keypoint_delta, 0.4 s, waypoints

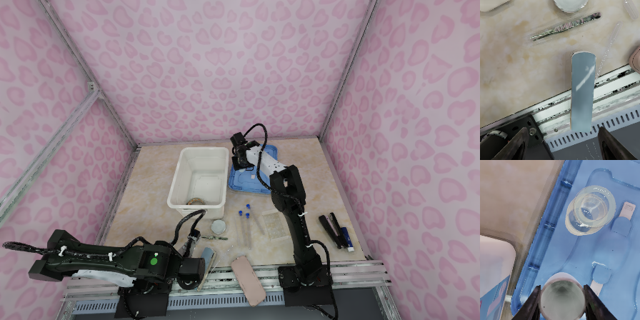R -16 812 627, -12 91 39, 97 3 23, 43. L -205 767 164, 7 96 27, 92 4 -38, 72. Camera 896, -2 77 63, 100 3 0

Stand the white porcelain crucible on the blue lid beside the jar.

R497500527525505503505501490 L502526465517492505510498512
